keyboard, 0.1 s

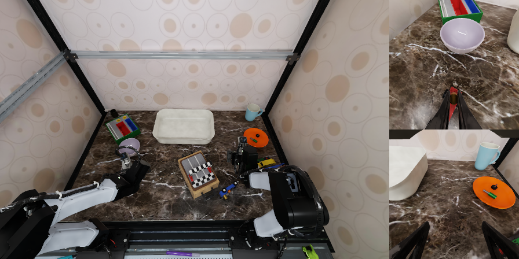R 243 724 450, 3 50 87, 100 -6 0, 92. L -304 729 337, -37 65 67, 88 2 47, 13. Camera 795, 1 77 64, 100 -1 0

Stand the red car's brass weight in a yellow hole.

L> x13
